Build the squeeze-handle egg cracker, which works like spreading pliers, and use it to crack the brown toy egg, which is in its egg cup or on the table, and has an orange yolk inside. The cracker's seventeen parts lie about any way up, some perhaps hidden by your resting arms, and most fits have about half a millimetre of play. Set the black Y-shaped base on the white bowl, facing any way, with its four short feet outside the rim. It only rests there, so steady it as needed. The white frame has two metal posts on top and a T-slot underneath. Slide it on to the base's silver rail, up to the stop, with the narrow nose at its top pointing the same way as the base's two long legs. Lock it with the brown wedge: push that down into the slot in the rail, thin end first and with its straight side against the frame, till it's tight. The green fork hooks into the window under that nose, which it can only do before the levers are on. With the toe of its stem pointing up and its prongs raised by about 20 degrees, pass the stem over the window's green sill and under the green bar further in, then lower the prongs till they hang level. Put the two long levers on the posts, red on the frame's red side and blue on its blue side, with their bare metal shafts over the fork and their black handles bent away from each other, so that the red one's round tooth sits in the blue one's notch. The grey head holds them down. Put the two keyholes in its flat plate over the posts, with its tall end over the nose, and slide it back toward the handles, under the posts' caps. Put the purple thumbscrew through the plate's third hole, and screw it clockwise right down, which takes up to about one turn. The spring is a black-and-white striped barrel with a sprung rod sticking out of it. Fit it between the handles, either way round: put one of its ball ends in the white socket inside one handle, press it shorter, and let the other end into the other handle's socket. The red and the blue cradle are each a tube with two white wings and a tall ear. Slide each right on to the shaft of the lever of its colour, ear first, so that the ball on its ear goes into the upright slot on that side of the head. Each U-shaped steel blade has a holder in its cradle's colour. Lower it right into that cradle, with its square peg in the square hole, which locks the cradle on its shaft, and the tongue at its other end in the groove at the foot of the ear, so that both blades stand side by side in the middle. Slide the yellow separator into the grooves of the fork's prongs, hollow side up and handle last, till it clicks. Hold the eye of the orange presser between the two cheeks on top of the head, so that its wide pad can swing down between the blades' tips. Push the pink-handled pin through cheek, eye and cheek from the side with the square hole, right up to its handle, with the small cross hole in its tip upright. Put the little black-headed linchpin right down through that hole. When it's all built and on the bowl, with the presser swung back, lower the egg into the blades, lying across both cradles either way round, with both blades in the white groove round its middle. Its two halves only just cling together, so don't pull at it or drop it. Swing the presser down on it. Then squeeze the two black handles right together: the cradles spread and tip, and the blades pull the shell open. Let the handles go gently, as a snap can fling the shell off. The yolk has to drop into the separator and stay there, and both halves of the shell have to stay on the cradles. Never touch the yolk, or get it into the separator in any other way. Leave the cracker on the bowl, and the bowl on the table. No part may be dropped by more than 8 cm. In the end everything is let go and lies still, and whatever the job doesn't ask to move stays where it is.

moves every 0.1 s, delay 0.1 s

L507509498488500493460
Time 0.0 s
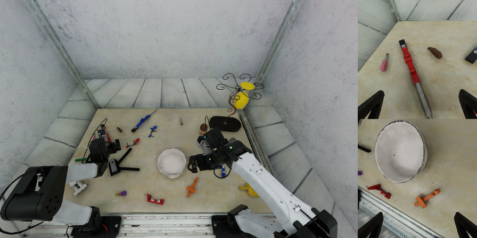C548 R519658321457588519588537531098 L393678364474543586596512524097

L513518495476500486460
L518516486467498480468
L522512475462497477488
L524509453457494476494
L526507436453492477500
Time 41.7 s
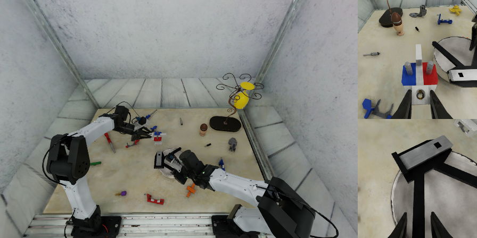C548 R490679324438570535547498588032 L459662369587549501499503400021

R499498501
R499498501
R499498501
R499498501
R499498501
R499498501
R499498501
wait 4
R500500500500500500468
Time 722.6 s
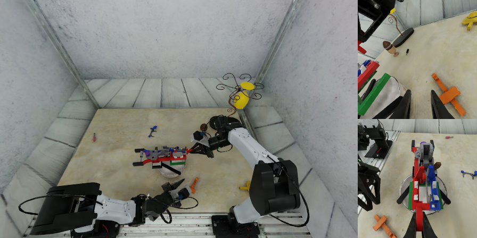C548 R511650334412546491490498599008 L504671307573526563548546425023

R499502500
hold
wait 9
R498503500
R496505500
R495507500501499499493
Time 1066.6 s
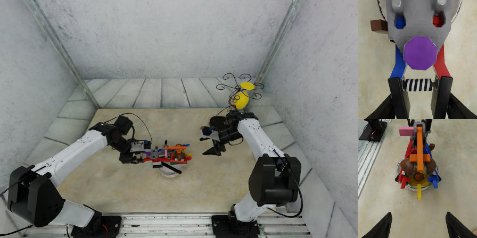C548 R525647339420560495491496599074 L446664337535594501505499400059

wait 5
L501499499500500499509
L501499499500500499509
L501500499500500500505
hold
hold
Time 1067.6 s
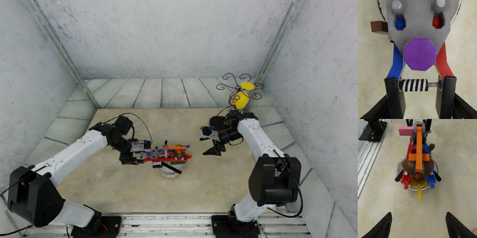C548 R525647339420560495491496599074 L446664337535594501505499400068

hold
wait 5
L499500500500500500510
L499500500500500500510
L499500500500500500505
hold
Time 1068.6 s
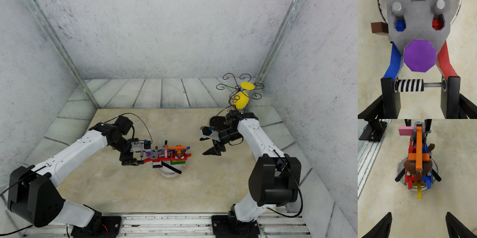C548 R525647339420560495491496599074 L446664337536593501505499400078

hold
hold
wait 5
L499500499500500501508
L499500499500500501508
hold
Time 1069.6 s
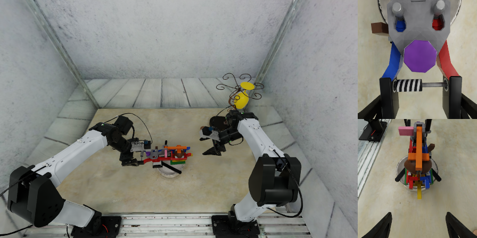C548 R525647339420560495491496599074 L446664337536593501505499400083

hold
L498500499
L498500499
L498500499499500501512
L498500499499500501512
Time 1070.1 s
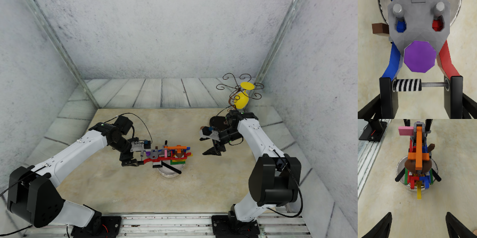C548 R525647339420560495491496599074 L446664337536593501505499400088

L498500499499500501506
hold
hold
hold
hold
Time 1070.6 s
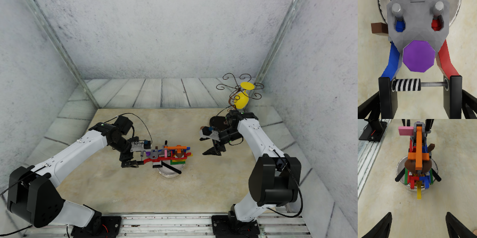C548 R525647339420560495491496599074 L446664336536593500505499400097

hold
hold
L500500502
L501500502
L501500502
L501499502
L501499502
L501500502
L500500502
L500500502
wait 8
L497491500
L493480499
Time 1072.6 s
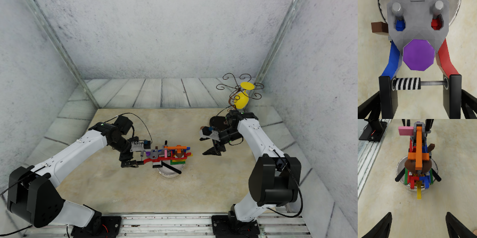C548 R525647339420560495491496599074 L446663337536593501505499400097

L490472498
L486470496
L485471492
L485470490
L490481490
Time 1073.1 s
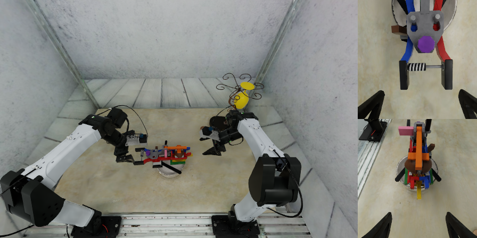C548 R525647339420560495491496599074 L443652339536593503505502400097

L494491490497500500500
L497500490496500500500
L498501493
L498500494
L499500496
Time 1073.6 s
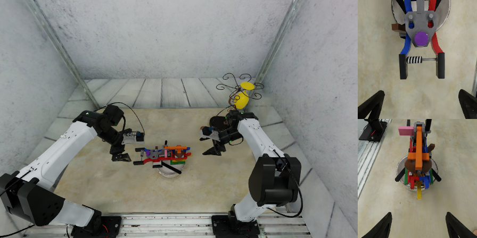C548 R525647339420560495491496599074 L441648337535594502504500400097

L499500496
L499500497
L499500497
L499500497
L499500497
L499500497
L500500497
L500500497
L501500497
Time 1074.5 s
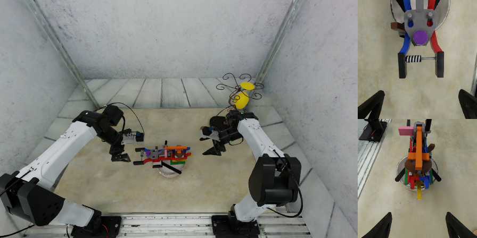C548 R525647339420560495491496599074 L440648337535594501505499400097

L501500497
L501500497
L501500497
L501500497
L501500497
L501500498
L500500498
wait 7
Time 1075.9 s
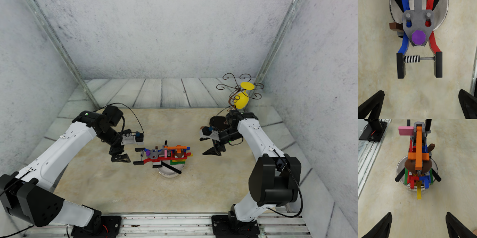C548 R525647339420560495491496599074 L440648336535594500505499400097

hold
hold
hold
hold
hold
